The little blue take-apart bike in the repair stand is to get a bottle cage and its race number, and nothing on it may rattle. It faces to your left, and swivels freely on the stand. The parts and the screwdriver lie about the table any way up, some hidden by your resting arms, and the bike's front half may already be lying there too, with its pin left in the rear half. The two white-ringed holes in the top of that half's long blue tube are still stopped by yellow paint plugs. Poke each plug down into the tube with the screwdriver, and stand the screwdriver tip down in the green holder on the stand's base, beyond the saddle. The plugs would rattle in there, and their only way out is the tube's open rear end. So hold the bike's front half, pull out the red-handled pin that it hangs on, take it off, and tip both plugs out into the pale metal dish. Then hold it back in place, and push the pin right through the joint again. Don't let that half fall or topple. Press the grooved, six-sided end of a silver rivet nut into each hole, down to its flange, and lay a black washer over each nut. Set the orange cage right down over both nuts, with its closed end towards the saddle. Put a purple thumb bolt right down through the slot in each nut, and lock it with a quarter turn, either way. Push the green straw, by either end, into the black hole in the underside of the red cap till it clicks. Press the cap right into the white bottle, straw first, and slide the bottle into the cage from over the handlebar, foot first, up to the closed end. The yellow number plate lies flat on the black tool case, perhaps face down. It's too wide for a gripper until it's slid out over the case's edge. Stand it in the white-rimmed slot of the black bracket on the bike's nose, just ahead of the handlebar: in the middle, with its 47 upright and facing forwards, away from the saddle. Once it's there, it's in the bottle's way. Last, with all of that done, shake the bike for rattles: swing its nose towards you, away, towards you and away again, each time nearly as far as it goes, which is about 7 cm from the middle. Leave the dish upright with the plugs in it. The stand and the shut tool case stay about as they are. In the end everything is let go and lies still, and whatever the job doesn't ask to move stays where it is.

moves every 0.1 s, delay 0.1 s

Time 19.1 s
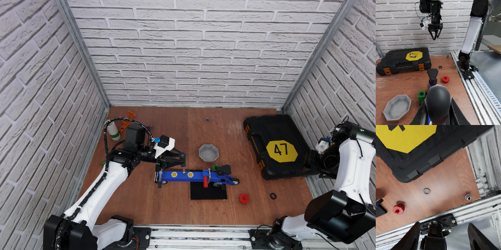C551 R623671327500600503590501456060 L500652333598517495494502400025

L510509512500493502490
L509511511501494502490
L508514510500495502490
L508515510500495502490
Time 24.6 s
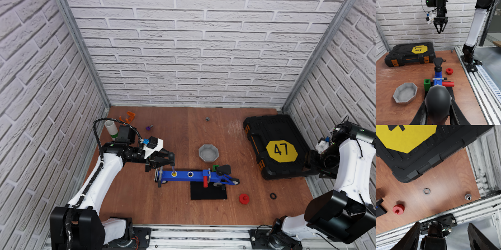C551 R623671327500600503590501456060 L489657336598519499499503400025

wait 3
L500502502
L500505504502500502490
L500509504
L500513504
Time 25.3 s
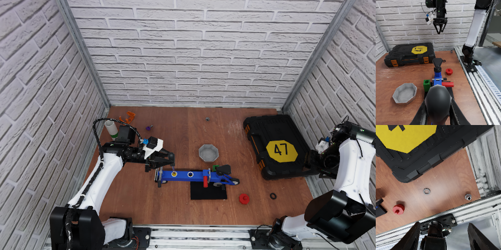C551 R623671327500600503590501456060 L489657336598519499499504400025

L500517504
L500520503
L500523502
L500524502
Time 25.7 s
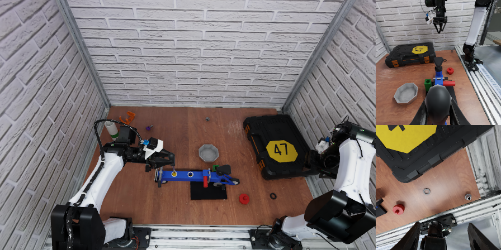C551 R623671327500600503590501456060 L489660336598519499498505400025

L500519502
L500517502
L500504501498499503490
L499491500497499503490
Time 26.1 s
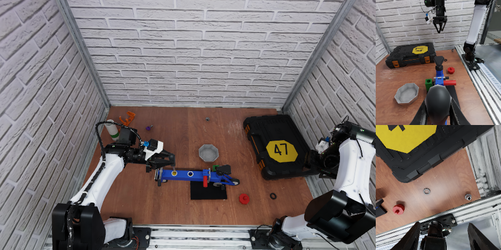C551 R623671327500600503590501456060 L489660337598518499498507400025

L499479500497499503490
L499470500498499502490
L499483499497499503490
L499497498495499503490
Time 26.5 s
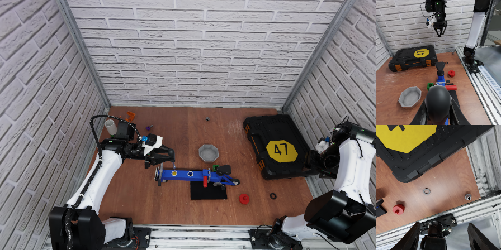C551 R623671327500600503590501456060 L489650337598518500498509400025

L499506498495499503490
L499508500496499502490
L499507501498499502490
L499507501498499502490
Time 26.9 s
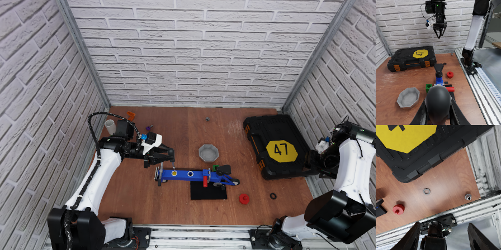C551 R623671327500600503590501456060 L489650336598518499498506400025

L500507501498499502490
L500507501
L500506501
L500505501
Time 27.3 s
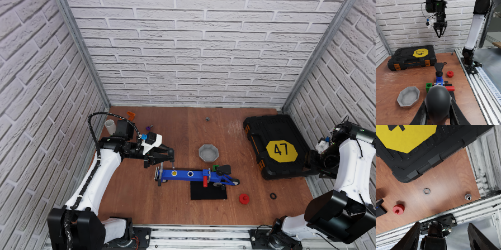C551 R623671327500600503590501456060 L489651336598519500498506400025

L500504501
L500502500
hold
hold
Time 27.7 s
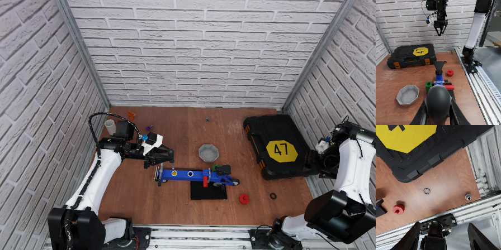C551 R623671327500600503590501456060 L489652336598520500499505400025

hold
hold
L500505502
L500508503500501500490
L501510504
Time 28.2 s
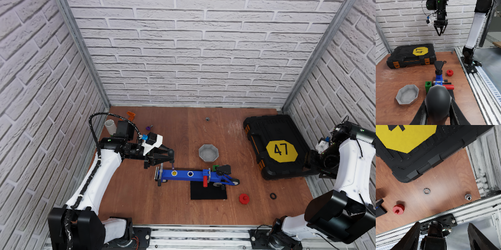C551 R623671327500600503590501456060 L489653337598520500499504400025

L501508504502501501490
L500507502503501500490
L500507501503501500490
L501509500503501500490
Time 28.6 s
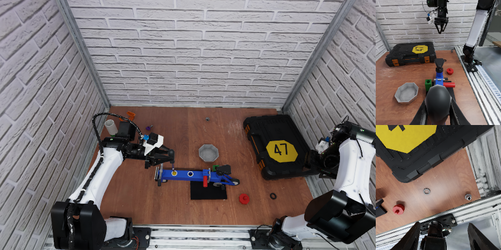C551 R623671327500600503590501456060 L489656338598521499498502400025

L501506500503501500490
L501502500503501500490
L501499500503501500490
L500499500503501500490
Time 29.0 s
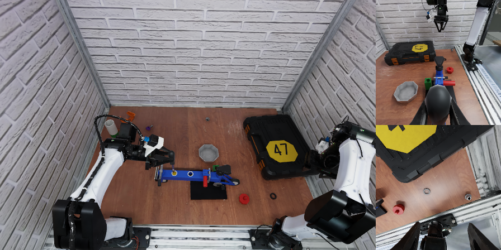C551 R623671327500600503590501456060 L489658338598521499498502400025

hold
hold
L501498500
L501497500
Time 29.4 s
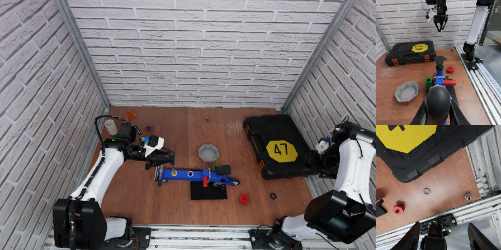C551 R623671327500600503590501456060 L489658338598521499498504400025

L500497500
L500497500
L500497500
L500497500
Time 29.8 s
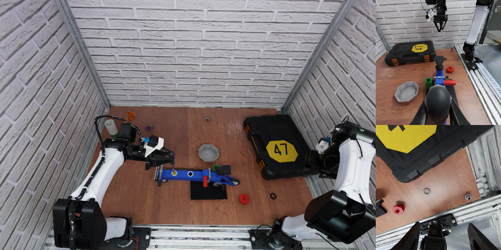C551 R623671327500600503590501456060 L489658338598521499498504400025

L500498501
hold
hold
hold
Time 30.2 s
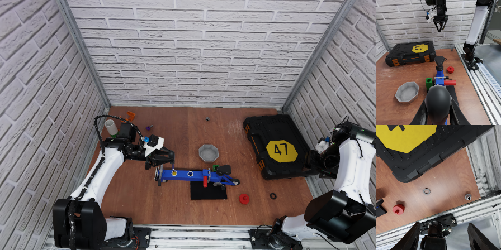C551 R623671327500600503590501456060 L489658338598521499498505400025

L500502501
L500505501499500500490
L500509501
L500513501
L500517500
L500520500
L500520500
L501519500
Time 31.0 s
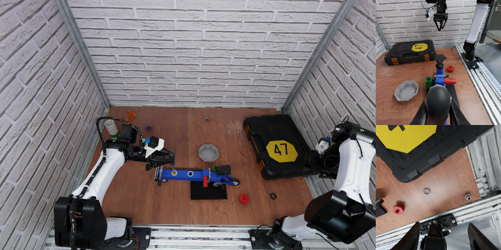C551 R623671327500600503590501456060 L489661338598521499498505400025

L501516499
L500511500
L500499500
L499489499
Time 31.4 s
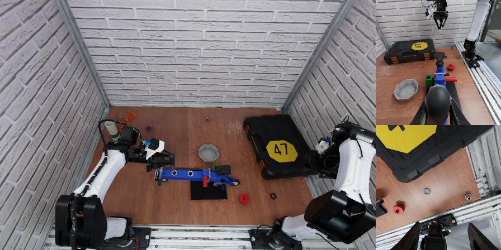C551 R623671327500600503590501456060 L489663338598521499498505400025

L499480499
L499474499
L499474498
L499475496
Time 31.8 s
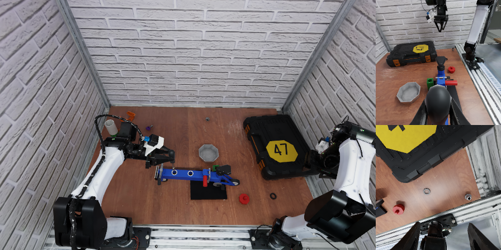C551 R623671327500600503590501456060 L489655339598521499497506400025

L499484496
L499494496497500500490
L500501497496500500490
L500502498
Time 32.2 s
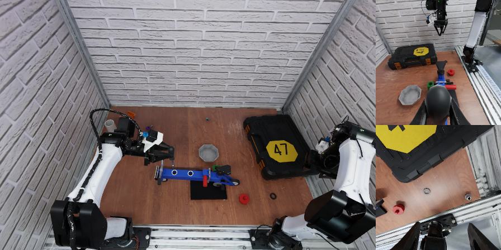C551 R623671327500600503590501456060 L489651338598521498497506400025

L500502499
L500502499
L500502499
hold
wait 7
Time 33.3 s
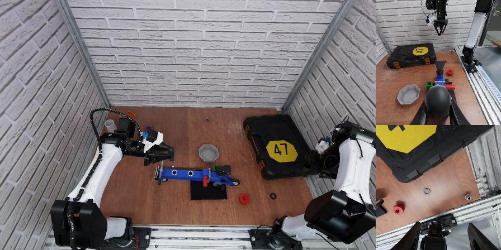C551 R623671327500600503590501456060 L489652338598521498497504400025

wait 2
L511500505500503500490
L522501510501507501490
L533502516501509502490
L539500522503509502490
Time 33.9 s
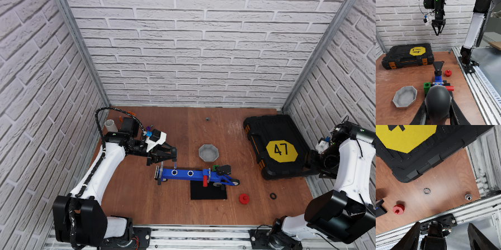C551 R623671327500600503590501456060 L493653339598521493493500400025

L539497524506507502490
L540495523507506501490
L542495523507505501490
L542495522506504500490
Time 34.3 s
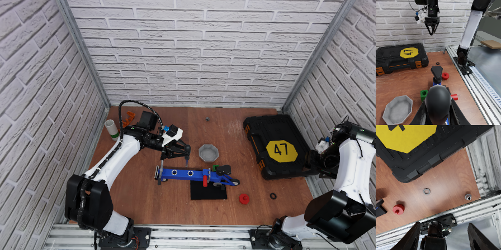C551 R623671327500600503590501456060 L507656343595523480480498402025

L544495520506504500490
L545494518506503499490
L545493517507503499490
L546493515507502498490
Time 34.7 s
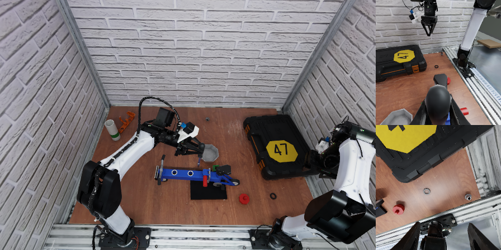C551 R623671327500600503590501456060 L519657345594523474474497404025

L547493515507502497490
L545494513507501497490
L533492513507500497490
L523498512507498496490
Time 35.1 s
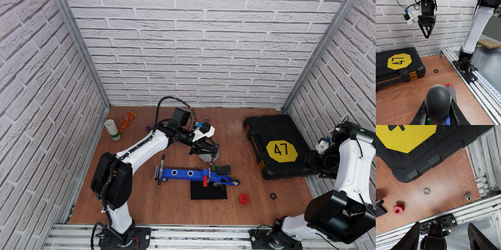C551 R623671327500600503590501456060 L534659346592523468468497405025

L517503512507498496490
L515508511507498496490
L513510509505498498490
L510511507505498499490
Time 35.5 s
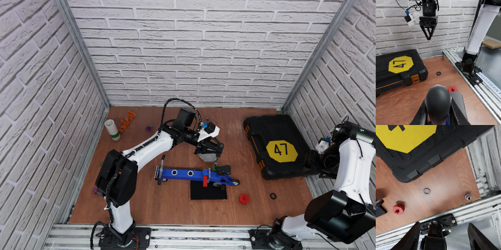C551 R623671327500600503590501456060 L537662347592522469468498405025

L507508507506498498490
L505508507506498498490
L505509507505498498490
L505509507505498498490
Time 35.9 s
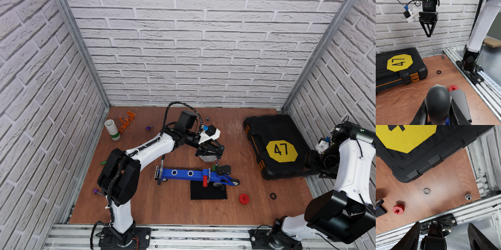C551 R623671327500600503590501456060 L538665347592522469468499405025

L505508507505498498490
L505508507505499499490
L505504507505499499490
L505502506505499499490
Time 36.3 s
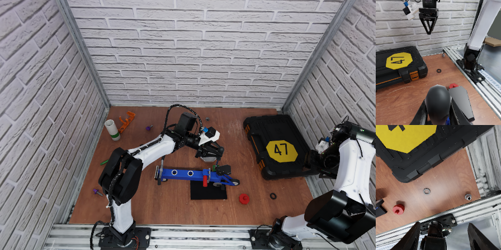C551 R623671327500600503590501456060 L538668347592522469468498405025

L504499506506499498490
L504498505506499498490
L504498505506499498490
L504498505506499498490
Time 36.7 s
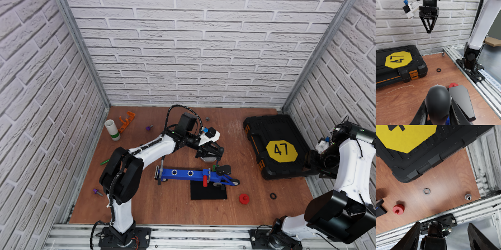C551 R623671327500600503590501456060 L538668348592522469468498405025

L504498505505499498490
L503499504504499499490
L502499502
L501499501
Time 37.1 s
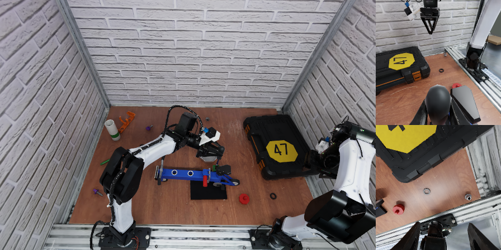C551 R623671327500600503590501456060 L539668349593522470469502405025

hold
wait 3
L501502500
L501506500499500499490
L501507500
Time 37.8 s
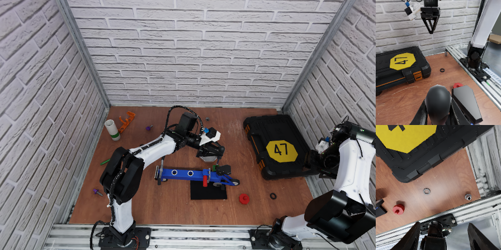C551 R623671327500600503590501456060 L539668349593522471469504405025

L500511500
L500513499
L499514499497500500490
L499513498497500501490
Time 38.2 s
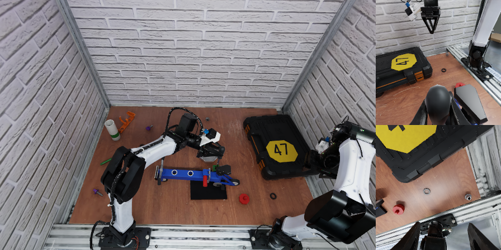C551 R623671327500600503590501456060 L540670350593521471469506405025

L499511498497500501490
L499511498496500502490
L498511498496500502490
L498511498496500502490
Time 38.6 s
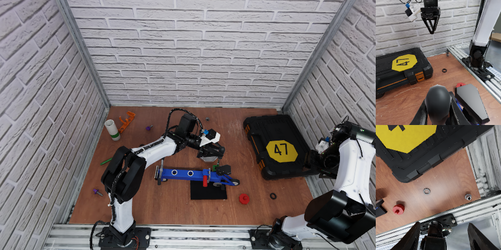C551 R623671327500600503590501456060 L540670350594520471469507405025

L498511498495500502490
L498511497495500502490
L498511498495500502490
L498511498495500503490
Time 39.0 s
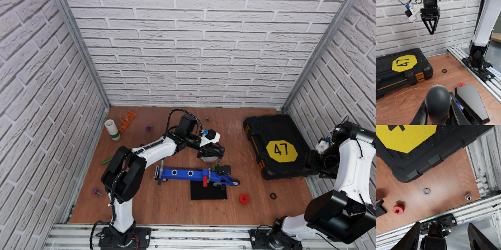C551 R623671327500600503590501456060 L540670349594519471469508405025

L498511498495500503490
L498511498495500503490
L499510499496500503490
L499510499496500503490
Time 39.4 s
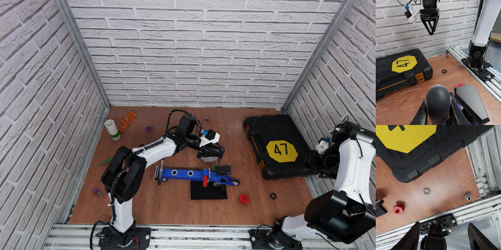C551 R623671327500600503590501456060 L540670349594519471469508405025

L499510499496499504490
L499509499496499504490
L499509499496499504490
L499509499496499504490
L499509499496499504490
L499509499496499504490
L499509499496499504490
L499509499496499504490
L499509499496499504490
L499509499496499504490
L498509498496499504490
L498511498496499504490
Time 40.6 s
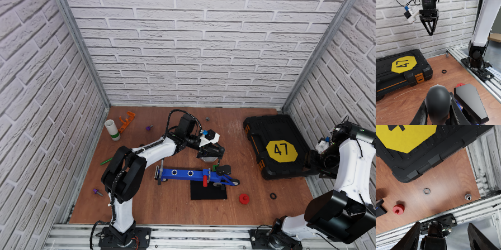C551 R623671327500600503590501456060 L540670349594518470468509406025

L499513499496499504490
L499513498496499504490
L499513499495499504490
L499513499495499504490
L499513499496499504490
L499515499496499504490
L499516499496499504490
L499518499495499504490
L499520499495498504490
L499521499495498504490
L500522498495498505490
L501523499495498506490
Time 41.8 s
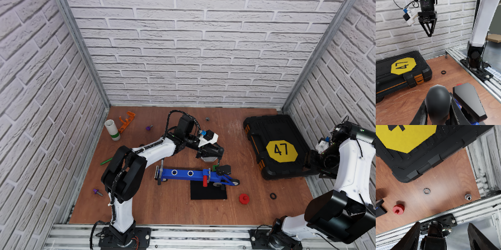C551 R623671327500600503590501456060 L539670349594517469467510406025

L501525499495498506490
L501525499495497506490
L501525499495497506490
L502525499494497507490
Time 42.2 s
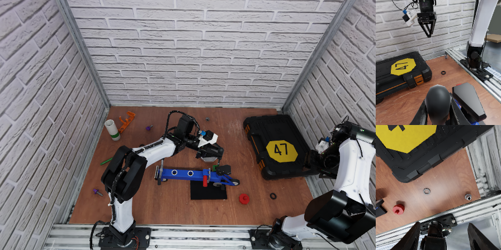C551 R623671327500600503590501456060 L539670349594516468466511406025

L502525500494497508490
L502525500494497508490
L502525500494497508490
L502525500494496508490
L502525501494496508490
L502525500494496508490
L502525500494496508490
L502525500494496508490
L502525501494496508490
L502525500494496508490
L500500500500500500490
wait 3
L500496501
L500491501
L501491499497497505490
L501491498494495509490
L501494498495495508490
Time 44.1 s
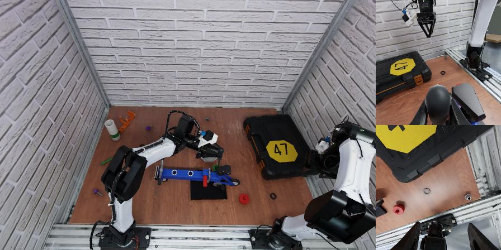C551 R623671327500600503590501456060 L539670349593517468467508406025

L500497498496496506490
L499496498498497504490
L501485500504499498490
L500480499505500496490
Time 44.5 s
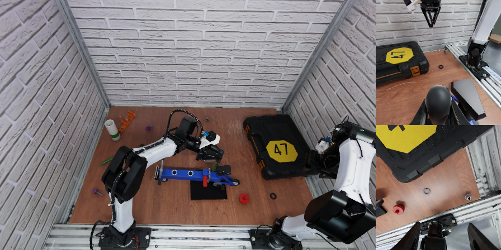C551 R623671327500600503590501456060 L539674348593524471470499404025

L500479499504501496490
L500478499504501496490
L500478499504501496490
L500478499504501496490
L500478499504501496490
L500479499504501496490
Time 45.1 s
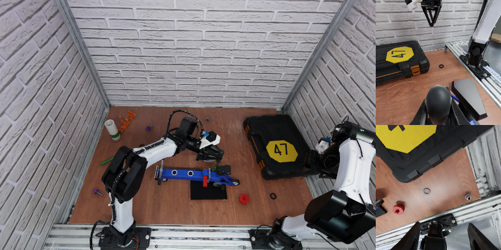C551 R623671327500600503590501456060 L539674348593524471471499404025

L500480499504501496490
L500482499504501496490
L500488500504501496490
L501494501503501497490
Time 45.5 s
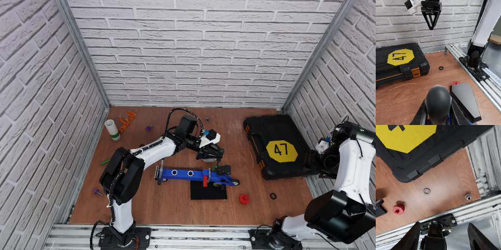C551 R623671327500600503590501456060 L539670348593523471471499404025

L501497502503501497490
L502498502504501498490
L502498502504501498490
L502499502503500498490
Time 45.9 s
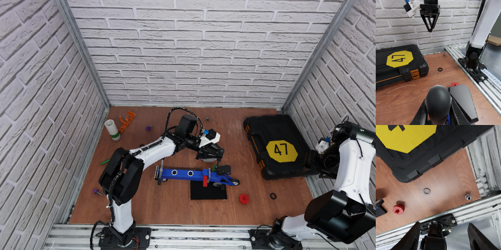C551 R623671327500600503590501456060 L539669347593522471470500405025

L501500503503500499490
L501502502
L500503501
L500503501
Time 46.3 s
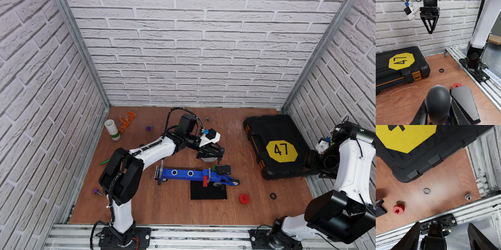C551 R623671327500600503590501456060 L539669348593522471470503405025

L500503501
L500503501
L500505501
L500508501
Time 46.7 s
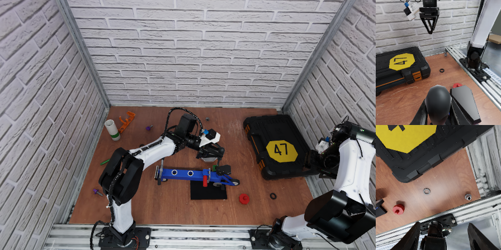C551 R623671327500600503590501456060 L539669348593521471469504405025

L500510500
L500512500
L500515500
L500517500
L499518500
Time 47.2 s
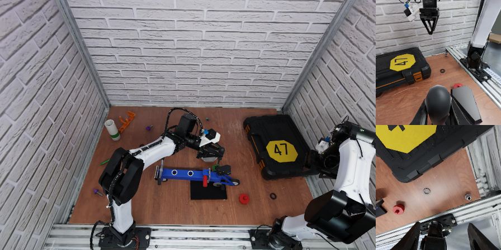C551 R623671327500600503590501456060 L539669348593521471469505405025

L499517499497499502490
L499515499497499502490
L499514499497500502490
L499513499497499502490
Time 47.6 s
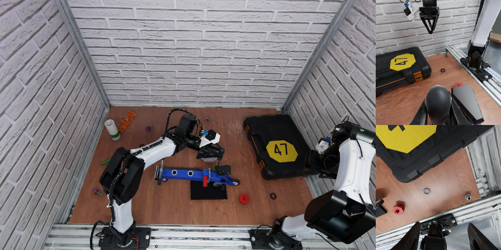C551 R623671327500600503590501456060 L539669348593521471469506405025

L499513499497499502490
L499512499497500502490
L499508501
L500504500
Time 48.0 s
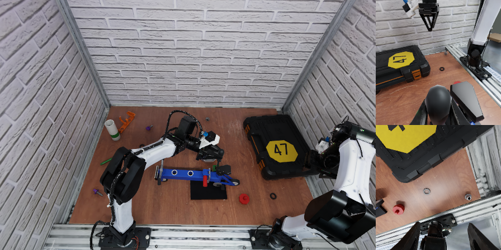C551 R623671327500600503590501456060 L539672348593522471469504405025

hold
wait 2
L499503500
L499506500
L500512499
